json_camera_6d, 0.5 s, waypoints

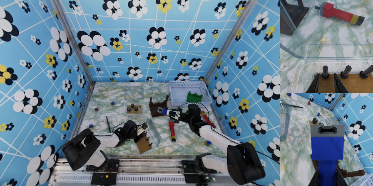R 192 136 833, -77 -18 61, 29 -95 9, 26. L 30 292 858, 73 16 66, 39 70 -60, 22. Camera 896, 0 -64 -77
{"right": {"position": [0.192, 0.136, 0.833], "rotation": [-0.567, -0.249, -0.785, 0.294, -0.952, 0.090], "gripper": 0.026}, "left": {"position": [0.030, 0.292, 0.858], "rotation": [0.557, -0.698, -0.450, 0.392, 0.699, -0.598], "gripper": 0.022}}

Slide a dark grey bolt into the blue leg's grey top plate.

{"right": {"position": [0.192, 0.136, 0.833], "rotation": [-0.566, -0.250, -0.786, 0.294, -0.951, 0.091], "gripper": 0.000}, "left": {"position": [0.040, 0.295, 0.872], "rotation": [0.556, -0.691, -0.462, 0.402, 0.710, -0.579], "gripper": 0.022}}
